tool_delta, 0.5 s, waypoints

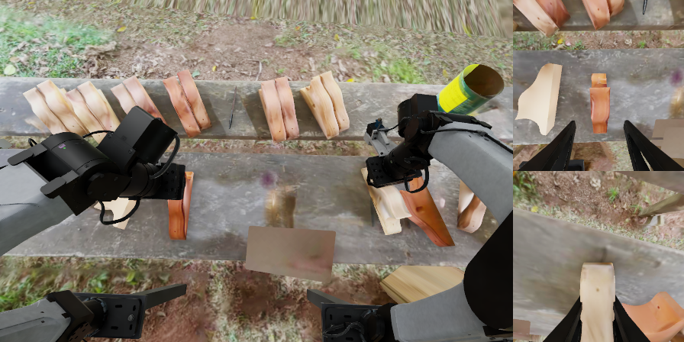R 292 603 201, 0 100 0, 98 0 20, 33. L -195 510 165, 3 97 25, 100 -2 -4, 66. Camera 630, -1 94 35, 100 1 0

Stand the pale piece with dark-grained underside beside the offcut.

R491497461501496500467 L499498503502499499499
